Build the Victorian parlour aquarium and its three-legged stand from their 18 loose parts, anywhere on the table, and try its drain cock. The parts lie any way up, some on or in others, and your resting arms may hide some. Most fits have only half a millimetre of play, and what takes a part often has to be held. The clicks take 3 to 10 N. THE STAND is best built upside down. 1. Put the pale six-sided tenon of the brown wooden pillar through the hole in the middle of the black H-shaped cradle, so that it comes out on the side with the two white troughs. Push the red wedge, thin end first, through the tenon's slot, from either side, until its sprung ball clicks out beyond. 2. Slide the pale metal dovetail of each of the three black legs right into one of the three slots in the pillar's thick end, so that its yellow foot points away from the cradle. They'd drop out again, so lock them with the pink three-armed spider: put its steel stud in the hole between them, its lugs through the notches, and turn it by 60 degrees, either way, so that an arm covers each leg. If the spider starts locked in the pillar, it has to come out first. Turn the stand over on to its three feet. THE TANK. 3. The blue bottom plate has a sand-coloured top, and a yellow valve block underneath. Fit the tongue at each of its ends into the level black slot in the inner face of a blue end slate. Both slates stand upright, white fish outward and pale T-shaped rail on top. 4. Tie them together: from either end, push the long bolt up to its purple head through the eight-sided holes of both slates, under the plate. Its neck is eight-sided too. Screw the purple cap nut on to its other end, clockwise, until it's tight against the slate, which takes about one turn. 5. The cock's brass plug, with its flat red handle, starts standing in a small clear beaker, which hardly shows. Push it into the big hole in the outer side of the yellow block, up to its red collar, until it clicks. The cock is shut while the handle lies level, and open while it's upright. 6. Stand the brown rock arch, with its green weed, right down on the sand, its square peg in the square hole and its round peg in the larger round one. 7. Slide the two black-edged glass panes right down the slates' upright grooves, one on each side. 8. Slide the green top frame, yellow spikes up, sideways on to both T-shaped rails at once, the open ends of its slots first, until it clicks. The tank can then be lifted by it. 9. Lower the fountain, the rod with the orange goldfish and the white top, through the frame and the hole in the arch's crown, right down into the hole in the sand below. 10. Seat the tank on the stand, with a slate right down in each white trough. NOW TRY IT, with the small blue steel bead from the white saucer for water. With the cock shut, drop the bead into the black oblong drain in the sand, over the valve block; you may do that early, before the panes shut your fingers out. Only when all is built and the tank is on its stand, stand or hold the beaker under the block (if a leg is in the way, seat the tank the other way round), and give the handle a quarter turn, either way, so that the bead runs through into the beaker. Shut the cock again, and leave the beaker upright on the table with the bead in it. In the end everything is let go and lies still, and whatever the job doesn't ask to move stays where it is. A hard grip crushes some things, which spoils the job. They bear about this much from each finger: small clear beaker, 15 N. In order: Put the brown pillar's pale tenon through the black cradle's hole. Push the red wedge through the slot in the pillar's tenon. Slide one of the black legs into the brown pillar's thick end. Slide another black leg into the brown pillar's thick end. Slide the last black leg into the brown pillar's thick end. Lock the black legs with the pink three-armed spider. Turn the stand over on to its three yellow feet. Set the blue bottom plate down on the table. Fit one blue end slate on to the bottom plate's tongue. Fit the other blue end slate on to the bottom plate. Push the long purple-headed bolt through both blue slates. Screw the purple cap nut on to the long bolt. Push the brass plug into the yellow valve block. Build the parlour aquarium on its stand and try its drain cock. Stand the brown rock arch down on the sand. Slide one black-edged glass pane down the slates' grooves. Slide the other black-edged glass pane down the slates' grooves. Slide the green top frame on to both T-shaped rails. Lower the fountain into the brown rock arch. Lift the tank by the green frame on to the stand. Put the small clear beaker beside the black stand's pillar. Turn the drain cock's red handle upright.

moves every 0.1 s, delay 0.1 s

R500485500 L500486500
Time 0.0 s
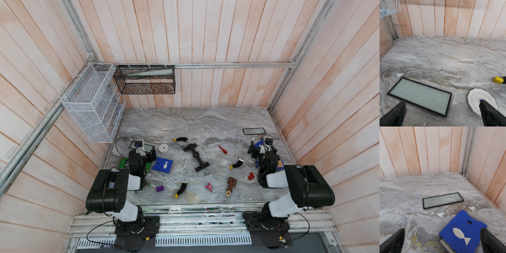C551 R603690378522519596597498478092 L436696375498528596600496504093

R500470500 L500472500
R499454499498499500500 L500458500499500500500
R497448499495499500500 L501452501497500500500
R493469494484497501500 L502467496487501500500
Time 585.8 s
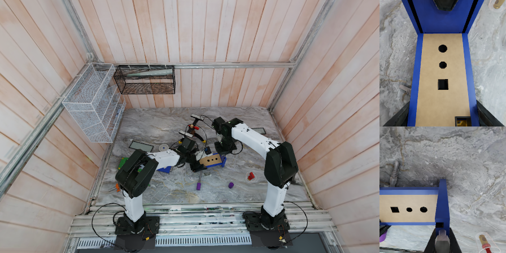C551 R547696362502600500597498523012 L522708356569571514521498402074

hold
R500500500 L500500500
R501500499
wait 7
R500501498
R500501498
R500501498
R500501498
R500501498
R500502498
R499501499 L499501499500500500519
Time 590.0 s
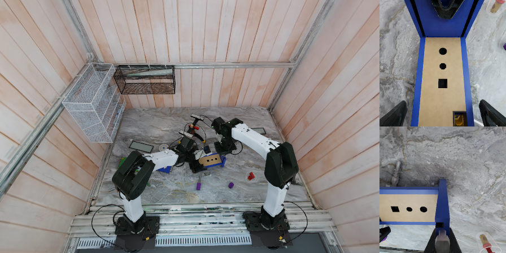C551 R546695361502600501597498523012 L520704356569571515522498403092

L484484494
L485483493
L485481492
L485480491499503500500
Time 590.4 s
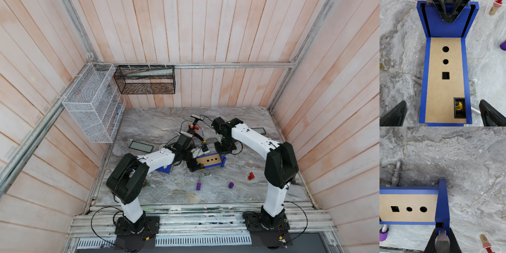C551 R546695361502600501597498523012 L516699356568571516523499403092

L485475491499503500500
L485471492499503499500
L487472494500503499500
L489475495
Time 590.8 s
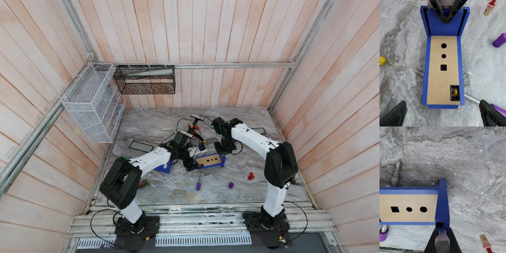C551 R546696361502600501597498523012 L512693355568572515523499403092

L488484495501503502500
L487491495501503505500
L479496497503503512500
L469501500504503518500
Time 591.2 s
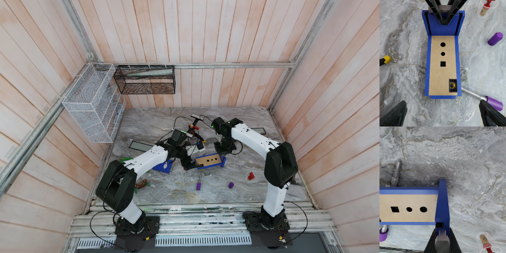C551 R546696361502600501597498523012 L509691353565575514521499402092

L462503501505503523500
L457506501505504526500
L456508499504506528500
L455510498503507529500
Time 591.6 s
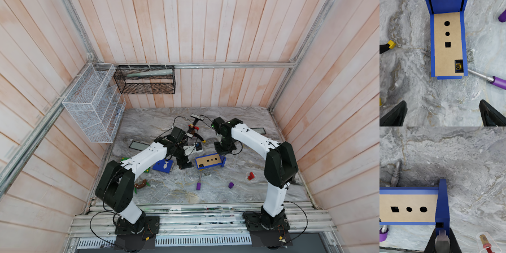C551 R546696361502600501597498523012 L500692355548586516517508402092

L455511498501508529500
L454514497499509530500
L454517496497510530500
L453517495496510530500
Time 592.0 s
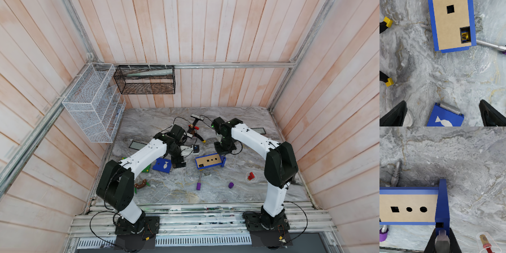C551 R546696361502600501597498523012 L490693355526595516507515401092

L454516495495511530500
L454514495495512530500
L455512495493513529500
L455511494492513529500
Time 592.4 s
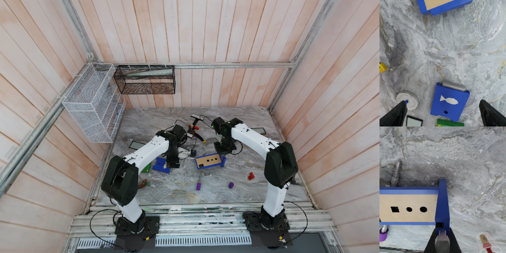C551 R546696361502600501597498523012 L481697356506599513495514401092

L457512495492513527500
L460512494492511524500
L465511493492510520500
L473507493493507515500
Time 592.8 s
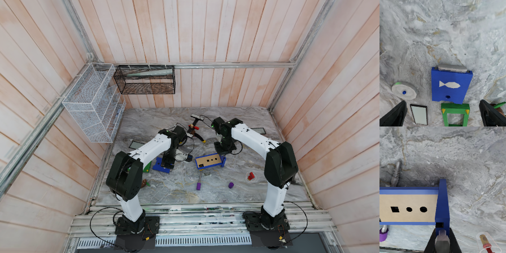C551 R546696361502600501597498523012 L472700356486599510481507402092

L479508493493505511500
L482510493494503508500
L484513492494502507500
L484514492494501507500
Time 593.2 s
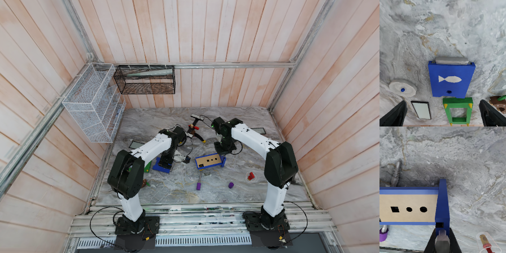C551 R546696361502600501597498523012 L469701357480597510477505403092

L484516490493501507500
L484517491493501506500
L485516491494501506500
L486513491494501505500
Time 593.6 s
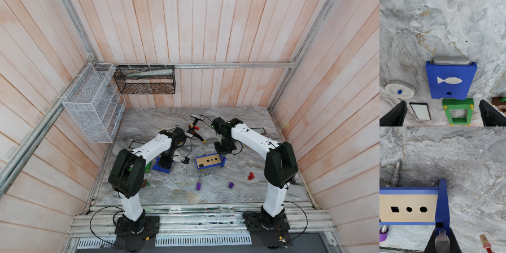C551 R546696361502600501597498523012 L467703357479597509476504403092

L488510490494501505500
L488508490494501505500
L488508489494501505500
L488508489494501505500
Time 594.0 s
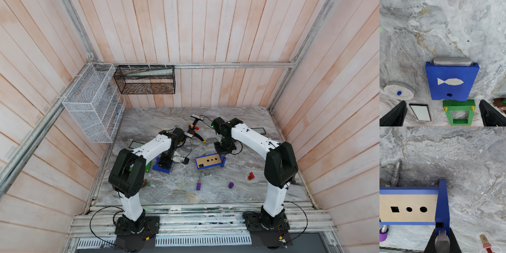C551 R546696361502600501597498523012 L467704357479597510475504403092

L488508489494500505500
L488508489494500505500
L488508489494500505500
L488508489494500505500
L488508489494500505500
L488508489494500505500
L489507490495500504500
L492504492496501503500
L495501495497501502500
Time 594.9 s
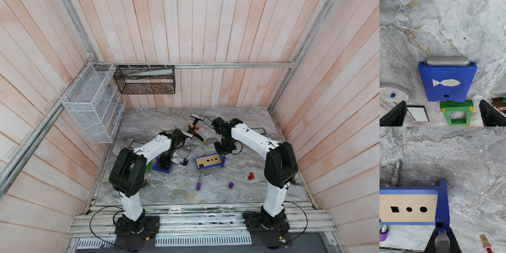C551 R546696361502600501597498523012 L465706356476597507476501403092

L498500497
L498500497
L498500497
L498499497
L498499497
L498499497
L498499497
L498499497
L499499498
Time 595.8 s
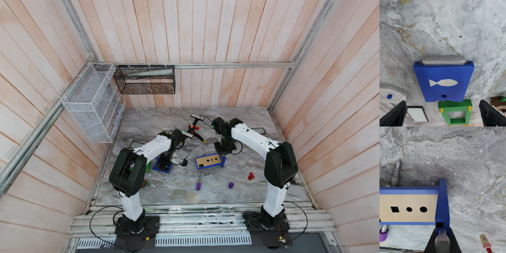C551 R546696361502600501597498523012 L465706355475597506475499403092

hold
hold
hold
hold
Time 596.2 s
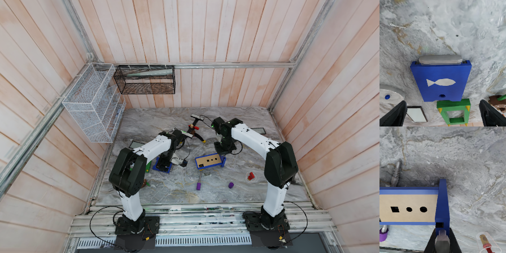C551 R546696361502600501597498523012 L464706355475597505475498403092

L498506502
L497512503
L497512503
L497514502501500500500
L498514503
L498514504
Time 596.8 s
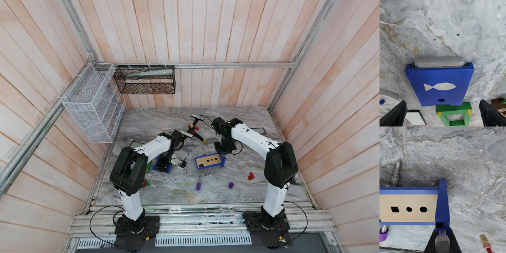C551 R546696361502600501597498523012 L463710355474597504475498403092

L499511504
L499510504502500500500
L499509504
L498511503
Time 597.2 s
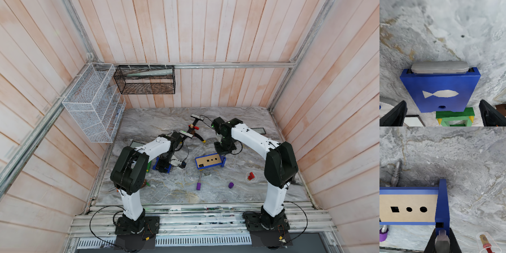C551 R546696361502600501597498523012 L462712355474596505475498403092

L498512503
L498510502502499500500
L500507502
L500504502
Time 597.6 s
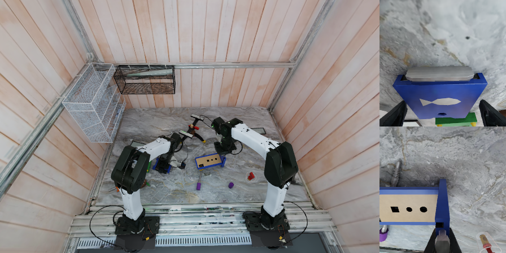C551 R546696361502600501597498523012 L462715355473596505475498403092

L501503502
L501503501
L500503501
L500503501
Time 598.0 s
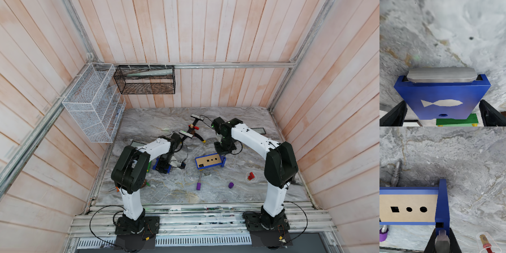C551 R546696361502600501597498523012 L462715356474596506475499403092

L500503500
L500503500
L500503500
L500503500
L500503500
L500502500
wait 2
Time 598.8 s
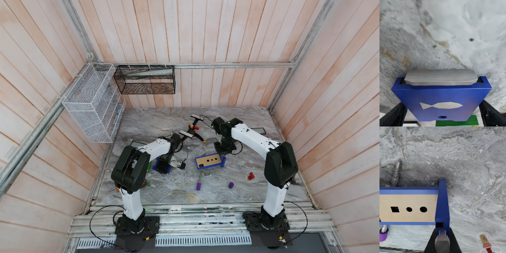C551 R546696361502600501597498523012 L462715356474596506475499403092

hold
hold
L500500500500500500472
L500500500500500500472
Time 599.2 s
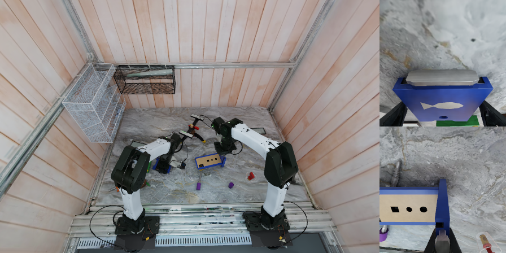C551 R546696361502600501597498523012 L462715356474596506475500403080

L500500500500500500485
L500500500500500500487
L500500500500500500487
L500500500500500500487
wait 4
L500488500
L500476500
L502464500501499498490
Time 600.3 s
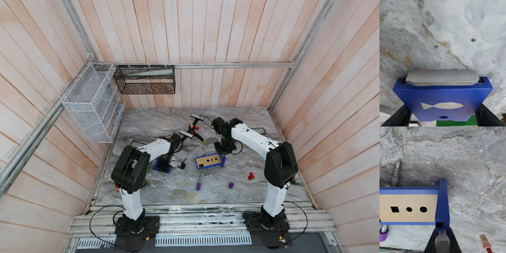C551 R546696361502600501597498523012 L461715355473596505475498403078

L505454501503497495490
L510455502506493488490
L513460499508490482490
L516471498508488478490
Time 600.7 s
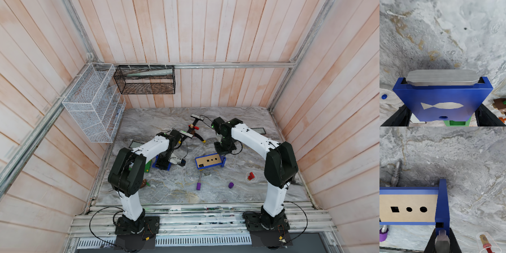C551 R546696361502600501597498523012 L463705356479597508480503402078

L519479497508487476490
L522487497507488475490
L525489500508488474490
L527488504510488472490
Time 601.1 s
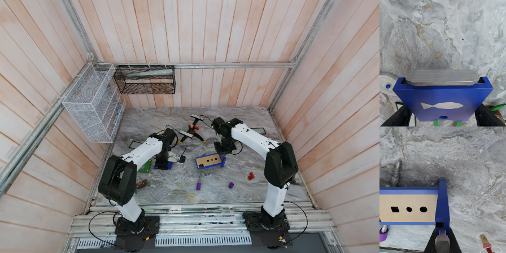C551 R546696361502600501597498523012 L465703353496599510494510401078

L529486506511489471490
L530484507511489469490
L531483509511490469490
L532482510511491468490
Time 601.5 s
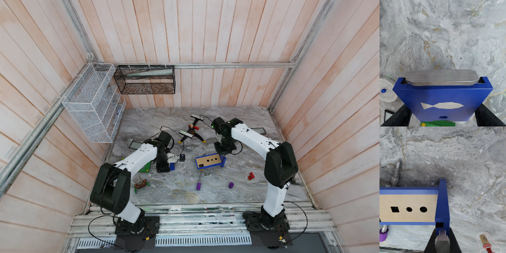C551 R546696361502600501597498523012 L470704351516597516509515402078

L533480511511493467490
L534478512511494466490
L535476512511495466490
L536474512511496465490
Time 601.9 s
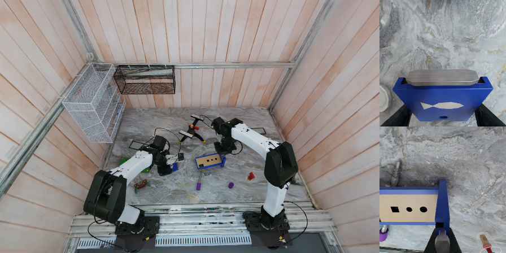C551 R546696361502600501597498523012 L475705350537591522523514404078

L536472513511498464490
L536470513512499464490
L537471511511501464490
L537472508510503464490
